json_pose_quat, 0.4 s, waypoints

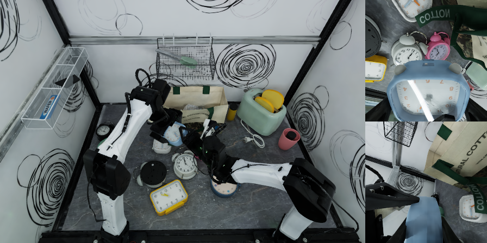R 360 61 237, 81 57 -10, 15 -37 -92, 38. L 355 105 244, 12 -37 -92, 79 -53 32, 93. Camera -126 74 886, 64 -1 -77, -1 -100 0
{"right": {"position": [0.360, 0.061, 0.237], "rotation": [0.523, -0.713, 0.204, -0.421], "gripper": 0.038}, "left": {"position": [0.355, 0.105, 0.244], "rotation": [0.198, 0.874, 0.443, -0.030], "gripper": 0.093}}

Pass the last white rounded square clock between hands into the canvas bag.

{"right": {"position": [0.377, 0.042, 0.257], "rotation": [0.552, -0.726, 0.236, -0.335], "gripper": 0.025}, "left": {"position": [0.338, 0.179, 0.279], "rotation": [0.230, 0.907, 0.351, 0.030], "gripper": 0.094}}
